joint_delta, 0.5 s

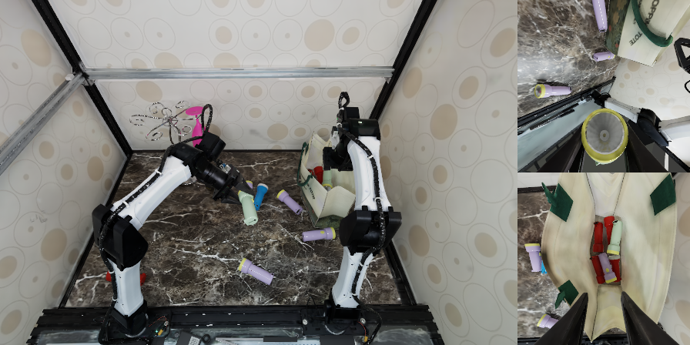R joints -3 114 131 -88 -1 0, 419 -326 257, 31 -1 -95, -6 -100 -1, 46. L joints -33 113 114 -70 52 -53, 299 -32 256, -23 -78 -58, 31 -62 72, 45. Camera -120 -59 878, 64 -2 -77, -1 -100 1

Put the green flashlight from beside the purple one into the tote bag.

R502490503506508505499 L502501508505511505485
